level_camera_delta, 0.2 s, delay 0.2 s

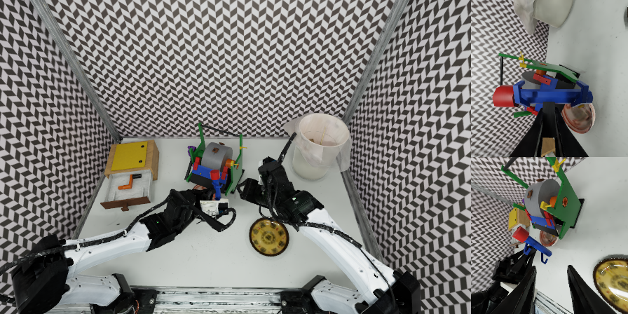R 26 651 392, -51 65 57, 79 61 2, 45. L -99 707 416, 44 40 81, 9 87 -48, 16. Camera 887, -1 78 63, 100 1 0

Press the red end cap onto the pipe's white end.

R526487504504530537499 L490460522477480465484
